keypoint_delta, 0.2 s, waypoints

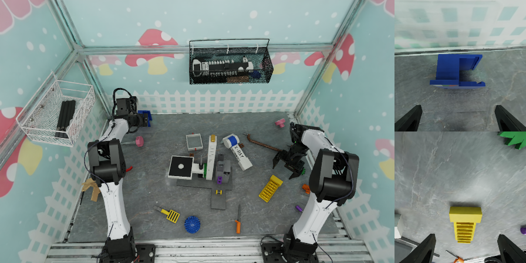R 394 822 438, -15 98 -15, 74 1 -67, 77. L -315 786 732, 3 70 71, 100 1 -5, 94. Camera 892, 0 77 63, 100 0 0

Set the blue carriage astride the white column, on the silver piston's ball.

R501500498499500490492498495 L500500500504500500496500500
